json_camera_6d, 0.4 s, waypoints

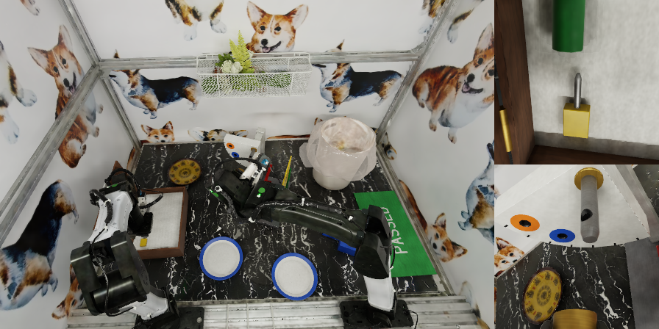R -23 32 786, -6 -39 92, 79 55 28, 24. L -350 230 836, -11 64 76, 99 -1 15, 35. Camera 894, -1 -63 -77
{"right": {"position": [-0.023, 0.032, 0.786], "rotation": [0.612, -0.741, -0.276, 0.789, 0.547, 0.281], "gripper": 0.024}, "left": {"position": [-0.350, 0.230, 0.836], "rotation": [-0.108, -0.770, 0.629, 0.988, -0.012, 0.155], "gripper": 0.035}}

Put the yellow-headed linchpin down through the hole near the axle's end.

{"right": {"position": [-0.005, 0.020, 0.793], "rotation": [0.593, -0.717, -0.366, 0.805, 0.546, 0.232], "gripper": 0.000}, "left": {"position": [-0.355, 0.257, 0.864], "rotation": [-0.051, -0.772, 0.633, 0.992, 0.031, 0.118], "gripper": 0.034}}
